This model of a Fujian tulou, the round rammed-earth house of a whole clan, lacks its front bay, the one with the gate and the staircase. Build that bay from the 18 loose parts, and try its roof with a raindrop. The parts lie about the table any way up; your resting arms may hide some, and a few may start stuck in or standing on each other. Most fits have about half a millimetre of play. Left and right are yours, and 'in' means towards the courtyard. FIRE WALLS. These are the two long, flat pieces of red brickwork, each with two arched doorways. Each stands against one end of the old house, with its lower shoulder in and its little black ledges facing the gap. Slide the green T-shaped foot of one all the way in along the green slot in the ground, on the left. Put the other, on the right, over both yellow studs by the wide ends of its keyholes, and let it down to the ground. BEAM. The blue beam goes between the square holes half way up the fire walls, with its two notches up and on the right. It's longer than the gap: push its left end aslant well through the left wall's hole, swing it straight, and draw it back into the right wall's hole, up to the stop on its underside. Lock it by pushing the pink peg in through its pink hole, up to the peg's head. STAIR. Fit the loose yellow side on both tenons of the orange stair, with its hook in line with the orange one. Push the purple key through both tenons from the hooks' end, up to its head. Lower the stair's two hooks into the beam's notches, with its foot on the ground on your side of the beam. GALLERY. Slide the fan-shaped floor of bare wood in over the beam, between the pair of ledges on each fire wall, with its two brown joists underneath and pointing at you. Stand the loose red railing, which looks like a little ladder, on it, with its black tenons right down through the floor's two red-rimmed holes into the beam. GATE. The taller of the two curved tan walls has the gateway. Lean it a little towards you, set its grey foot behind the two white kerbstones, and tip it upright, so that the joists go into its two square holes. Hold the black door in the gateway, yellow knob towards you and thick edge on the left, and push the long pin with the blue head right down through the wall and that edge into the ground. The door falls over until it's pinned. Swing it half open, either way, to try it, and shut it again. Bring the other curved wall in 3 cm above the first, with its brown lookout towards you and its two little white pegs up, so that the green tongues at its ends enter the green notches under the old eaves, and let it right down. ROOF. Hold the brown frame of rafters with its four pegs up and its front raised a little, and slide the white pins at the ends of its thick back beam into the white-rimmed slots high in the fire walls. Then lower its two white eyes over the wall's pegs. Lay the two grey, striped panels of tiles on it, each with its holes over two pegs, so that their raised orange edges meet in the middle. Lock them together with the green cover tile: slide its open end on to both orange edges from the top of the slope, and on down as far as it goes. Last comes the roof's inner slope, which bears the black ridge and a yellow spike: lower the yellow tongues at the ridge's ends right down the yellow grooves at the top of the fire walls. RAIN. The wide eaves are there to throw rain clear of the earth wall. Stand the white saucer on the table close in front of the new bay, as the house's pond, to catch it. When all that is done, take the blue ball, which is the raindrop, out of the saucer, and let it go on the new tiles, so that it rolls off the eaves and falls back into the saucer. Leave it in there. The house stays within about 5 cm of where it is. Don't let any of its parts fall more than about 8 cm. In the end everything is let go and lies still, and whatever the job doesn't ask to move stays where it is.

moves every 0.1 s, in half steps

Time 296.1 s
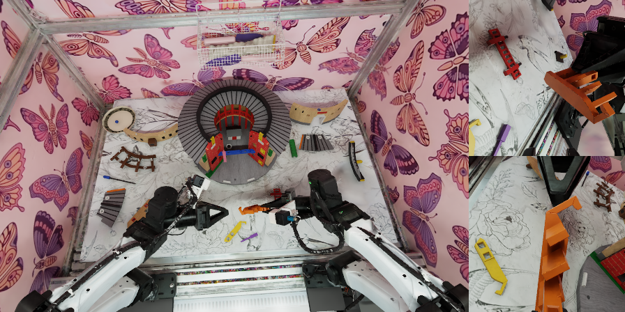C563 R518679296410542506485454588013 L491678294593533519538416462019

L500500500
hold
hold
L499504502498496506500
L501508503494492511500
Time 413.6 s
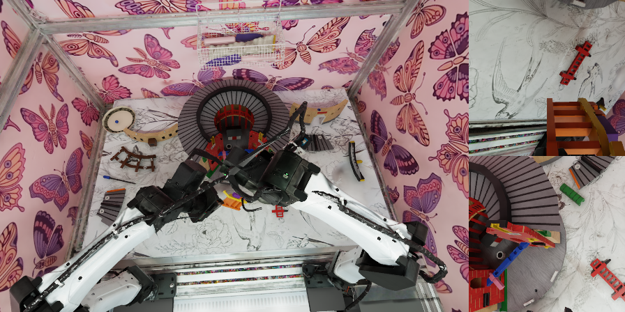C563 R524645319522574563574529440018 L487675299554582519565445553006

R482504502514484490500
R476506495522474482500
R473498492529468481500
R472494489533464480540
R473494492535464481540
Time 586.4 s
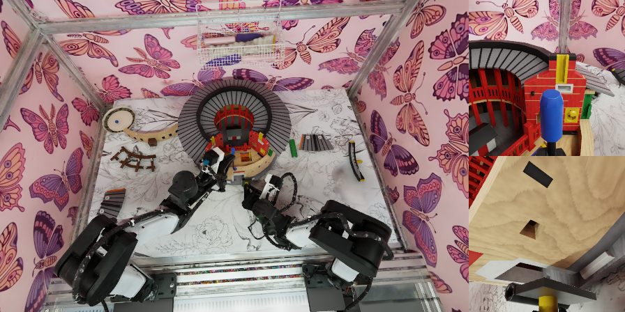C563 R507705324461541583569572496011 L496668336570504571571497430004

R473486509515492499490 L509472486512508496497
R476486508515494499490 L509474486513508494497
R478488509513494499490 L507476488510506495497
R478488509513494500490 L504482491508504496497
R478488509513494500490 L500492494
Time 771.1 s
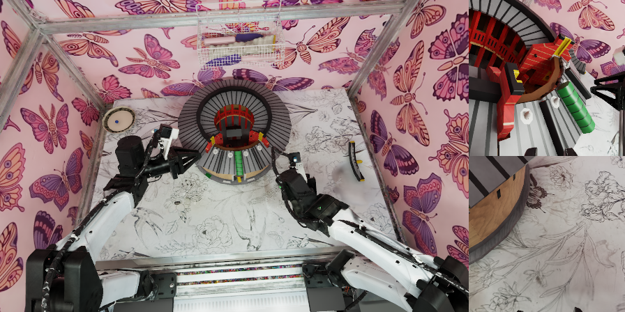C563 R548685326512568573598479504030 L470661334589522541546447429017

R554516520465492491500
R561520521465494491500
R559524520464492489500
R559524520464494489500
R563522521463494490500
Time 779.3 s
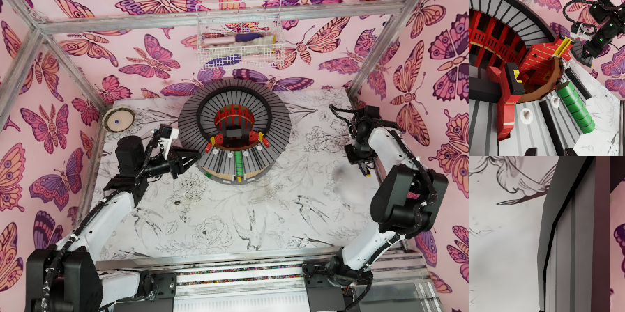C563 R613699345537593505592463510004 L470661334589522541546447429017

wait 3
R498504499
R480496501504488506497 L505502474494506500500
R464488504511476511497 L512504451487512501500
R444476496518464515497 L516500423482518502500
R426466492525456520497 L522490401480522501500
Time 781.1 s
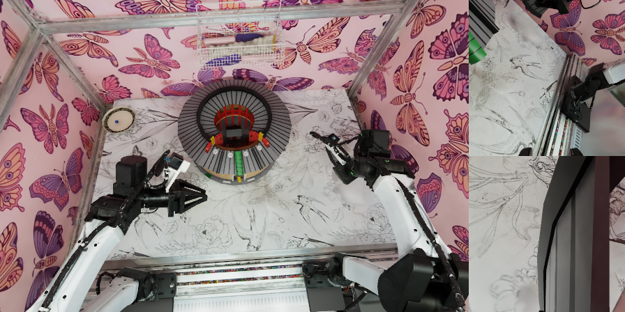C563 R585683333500589546579472554004 L478655299594531511530434431023

R401472486530444528497 L510478461497512497500
R399474484530444528497 L506484479499508497500
R399474485533444527497 L506486485501506498500
R399474484533444527497 L505484487501506496500
R398474481532444529497 L506482489501506496500
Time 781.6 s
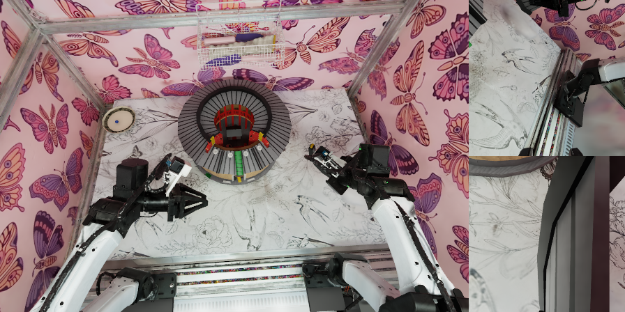C563 R570679327476580555564471571004 L478654296595531508528433432023

R400472482532444529497 L504484491503506497500
R401472480532442529497 L503488493
R400470477534442530497 L502496494
R400468475534442530497
R401466474534442530497
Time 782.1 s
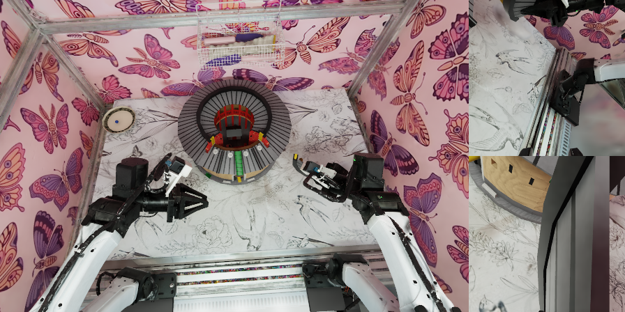C563 R555677322450567555545466583004 L479652295595530507526433430023

R401462474534442530497
R402462472534444530497
R403462468534444530497
R406462467536444530497
R408460466536444530497
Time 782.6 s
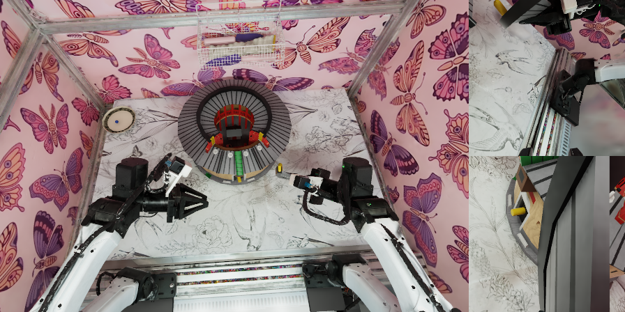C563 R540673317428552546524456587004 L479652295595530507526433430023

R411460464536442530497
R412458463534442528497
R412462461534442528497
R414466457532442529497
R416468456532444529497
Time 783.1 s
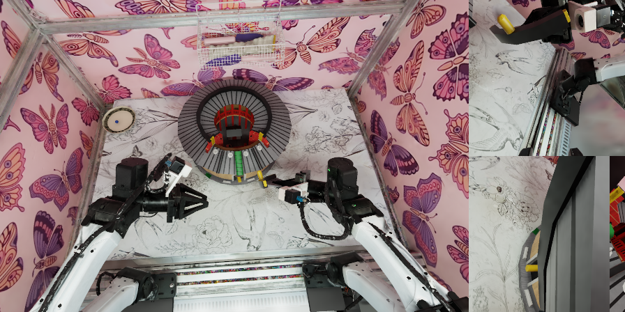C563 R525669312411536529504443582004 L479652295595530507526433430023

R419466455532444529497
R421466453532444529497
R424466452531444526497
R430470452529446526497
R438472455527450525497
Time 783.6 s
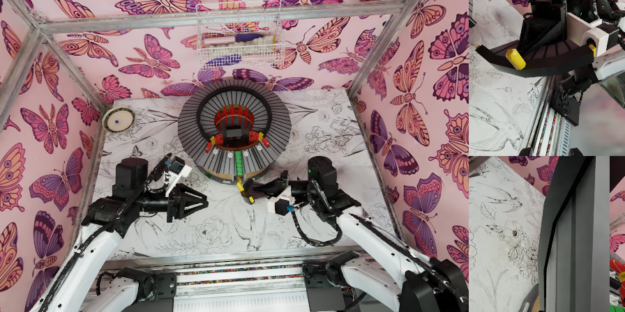C563 R510667306403523506488433573004 L479652295595530507526433430023

R457470467524462522497
R462468471521466518497
R466468472519470518497
R466476472513470516497
R473484475510474512497
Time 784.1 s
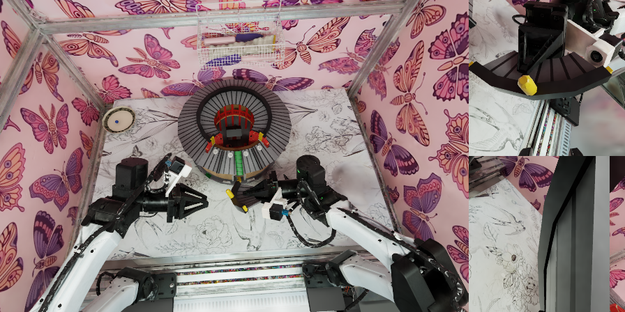C563 R503666302402517493483426565004 L479652295595530507526434430023

R479484477508476512497
R481482478510476512497
R481484478508476512497
R479486477507478509497
R479486477507478509497
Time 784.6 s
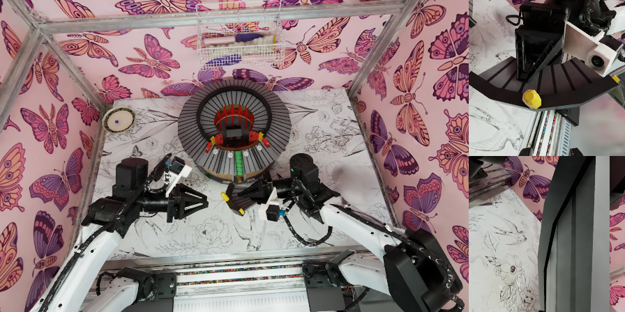C563 R499665301402515486480423561004 L479652295595530507526433430023

R486488480507480509497
R491490484505484508497
R497492486504486508497
R497490484502488507497
R497492484502488507497
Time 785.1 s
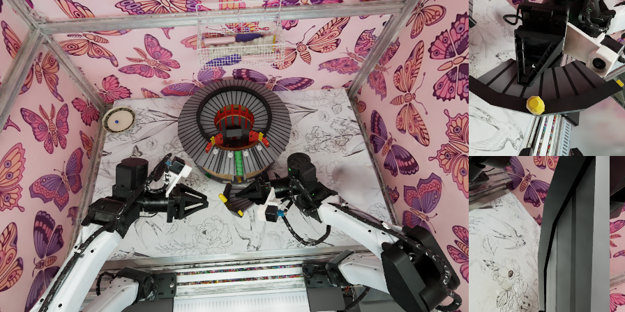C563 R498664300402514484479422559004 L479652295595530507526433430023

R497492484502488507497
R499496487500490504497
R500498489499492504497
R500498494
hold
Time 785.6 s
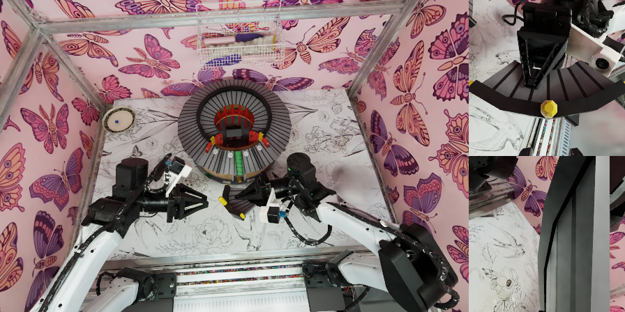C563 R498663299403511479479420557004 L479652295595530507526433430023

hold
hold
R499504502
R499504502
R499504502
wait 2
L505500504500498500500
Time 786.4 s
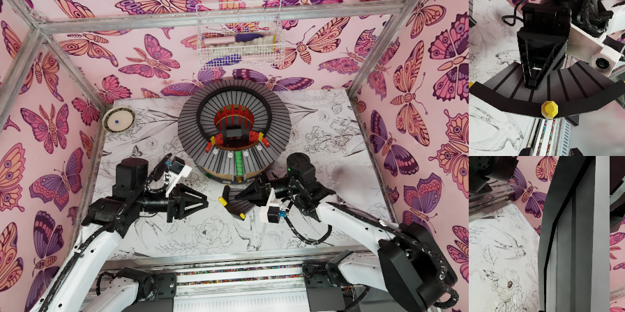C563 R498663298403510478479421557004 L479652295595530507526433430023

L512500507
L517502506502496501500
L521502508
L522504508
L524504511
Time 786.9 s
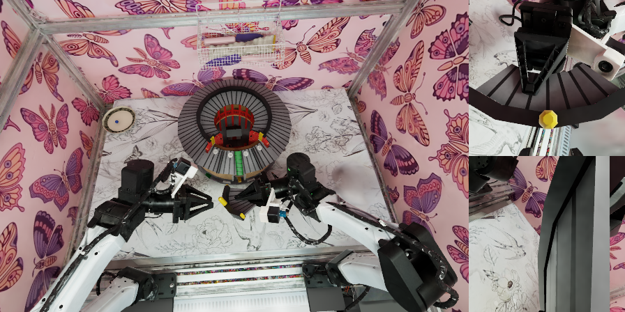C563 R498663298403511478479421557004 L483654294595530507526433430023

L526504512
L526504510
L526504512
L521504512
L517504513
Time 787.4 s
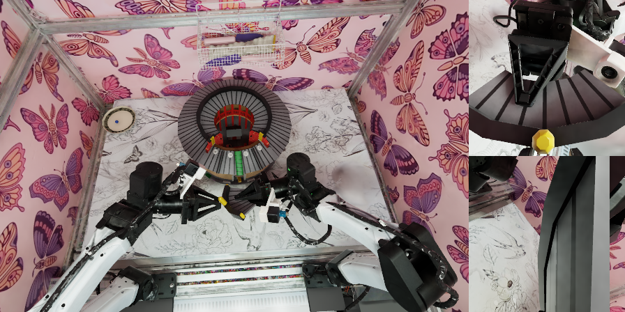C563 R498663299403511479479421557004 L487655294595530507526433430023

L515504512
L517506511
L515506510
L514506509
L511504511500500500500
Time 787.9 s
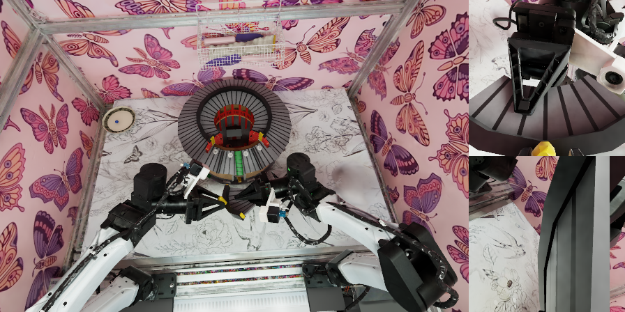C563 R498663299403511479479421557004 L490655295595530508527434430023

L510504508
L508504507
L506502507
L504502508
L504502508
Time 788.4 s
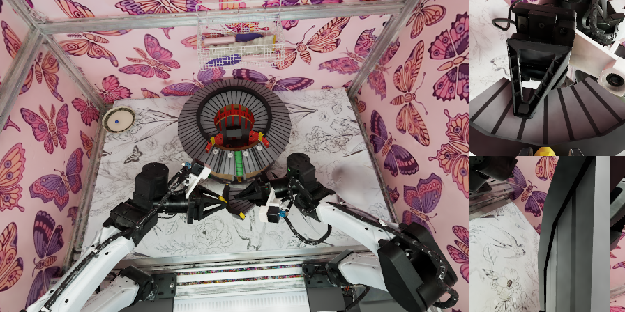C563 R498663299403511479479421557004 L490656295595530507526433430023

L504502506
L502500505
L501498503502500501477
L499498502500500500477
L500496500501500498488
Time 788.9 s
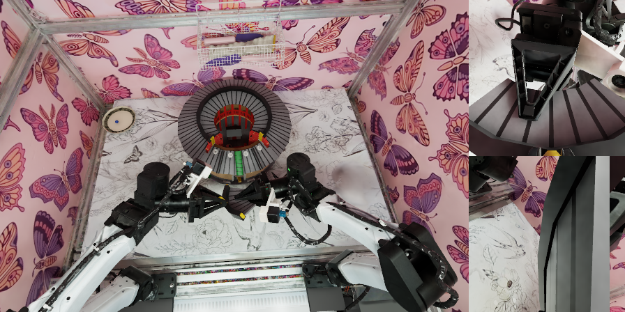C563 R498663299403511479479421557004 L491656296595530508527433431013

L500496500501500498488
L500496500501500498488
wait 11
L500496500
hold
R500500500501500498514
R500500500501500498508 L500496500
R500500500500500500506
hold
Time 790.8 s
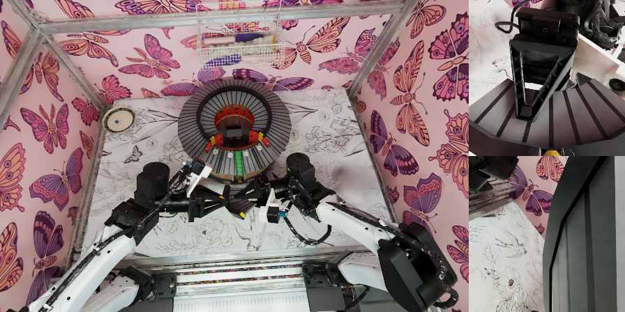C563 R498664299403511479478421557012 L491656296595529508527433431013

R500496500
hold
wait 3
R510496502
R520496503
R528496504
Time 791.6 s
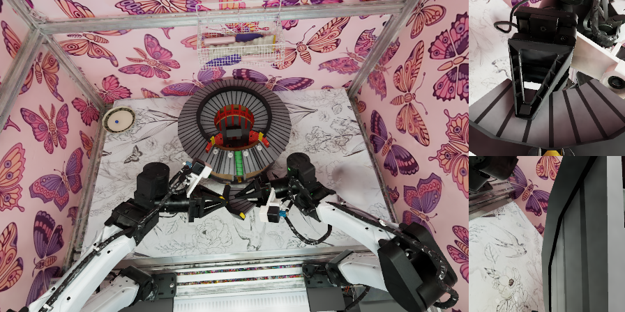C563 R499664299403511479479421558012 L491656296595529508526434430013

R533496502
R532494499
R529492496
R526492495
R519490494
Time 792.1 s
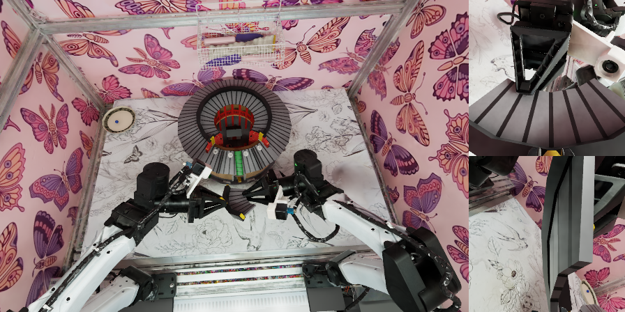C563 R504664301403512480479422559012 L491656295595530507526433430013

R519488494
R520486497
R522486498
R518486498
R513486494503496503500
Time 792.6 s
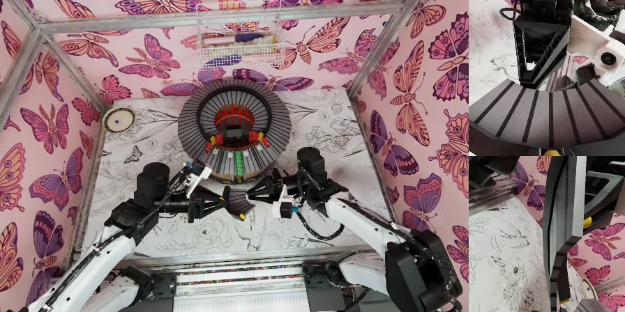C563 R507664301403512480478423559012 L491656295595530507526433430013

R507486492503496503500
R505484493505496504500
R505486493505496504500
R504488495505496504500
R503488497
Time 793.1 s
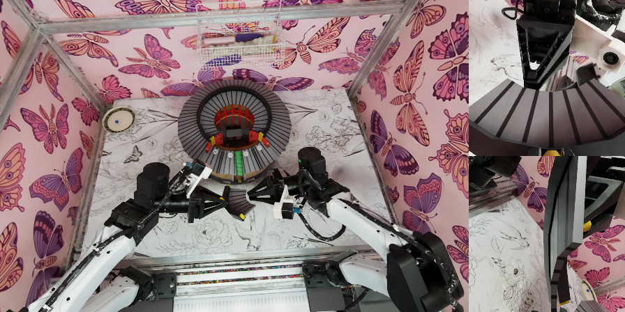C563 R507663301403512479478422558012 L491656295595530507526433430013

R503490499
R503494499
hold
hold
hold
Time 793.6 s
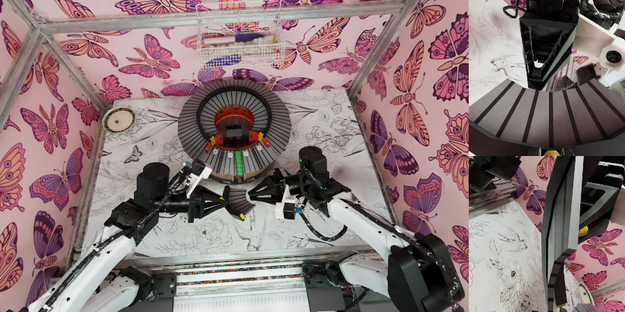C563 R507662300403511478479421557012 L491656295595529507526433430013

hold
L492502510496488511490
L484506520494474521490
L475498527493464529490
L469496527494458534490
L465488525492454538490
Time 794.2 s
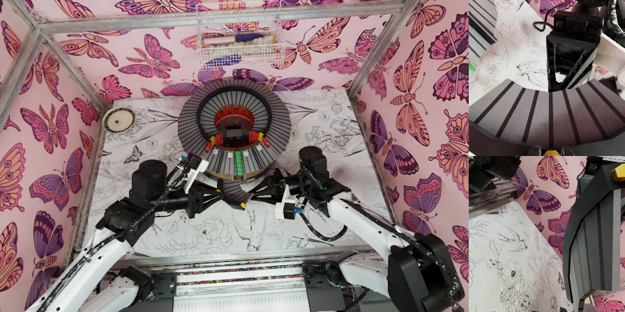C563 R507662300403511478479421557012 L488652300589540523545438435013

L462488526493450540490
L460488528493450540490
L455492530493448540490
L454490532496448539490
L457490535496446539490
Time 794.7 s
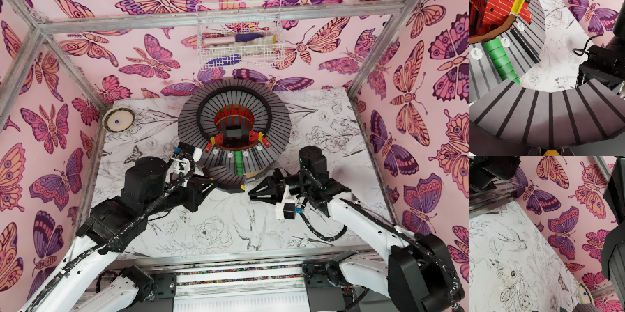C563 R507662300403511479479421557012 L484643306570554547571452449013

L469502548497448537490
L480510559497448535490
L494530573497448535490
L504540581497448535490
L500536564498458529490
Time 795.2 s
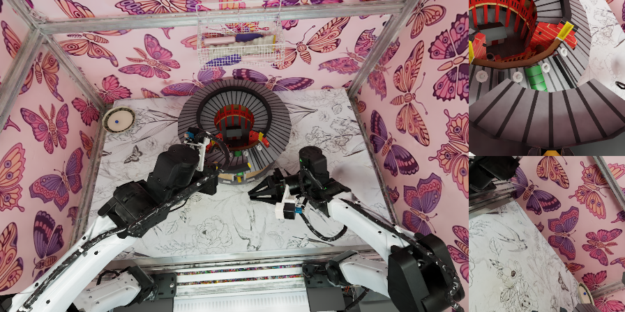C563 R507662300403511479479421557012 L487643317545565561589467469013

L500536564500458530490
L501534565501458530490
L502526552501466526490
L506536553500464530490
L504538553499462532490
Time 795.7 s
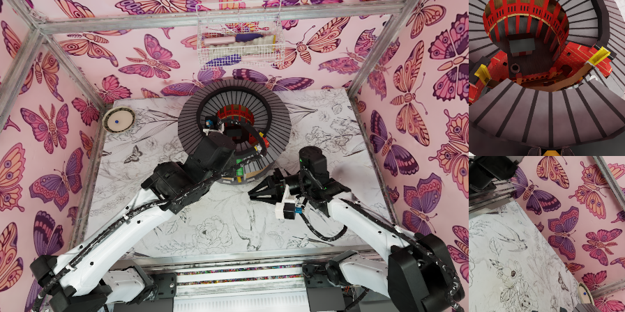C563 R507662300403511479479421557012 L492647329524569568597480487013

L501528543499470525490
L501532537499474525490
L495530530497476525490
L501522530499480521490
L504528525499482521490
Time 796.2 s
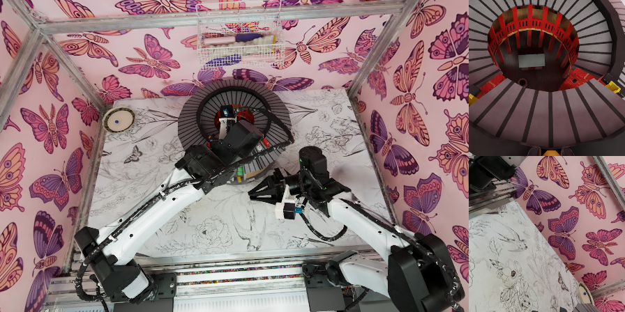C563 R507662300403511479479421557012 L498649338510570571599488498013

L496532518497484520490
L494526515497484520490
L492524510497486518490
L490522509497488518490
L489526507497488518490
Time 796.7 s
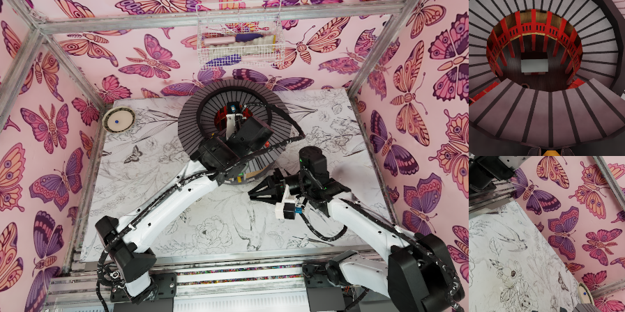C563 R507662300403511479479421557012 L500651342504570572600491504013

L490526509497488518490
L490528509497488518490
L488526504497490518490
L485524499498492516490
L483520494496492516490
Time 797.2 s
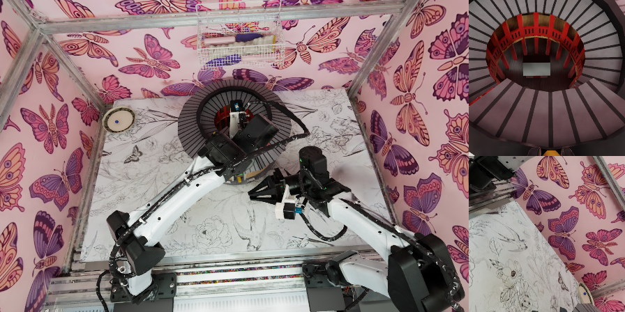C563 R507662300403511479479421557012 L501652344500570572600493507013

L483518494497494514490
L485520494497494514490
L485522494497494514490
L487522495497496514490
L491518496496496509490
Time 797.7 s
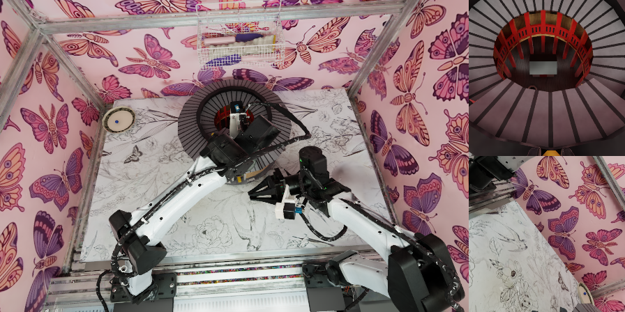C563 R507662300403511479479421557012 L500653344496570571600497509013

L492512499498498506490
L496506500
hold
hold
hold
L497504503
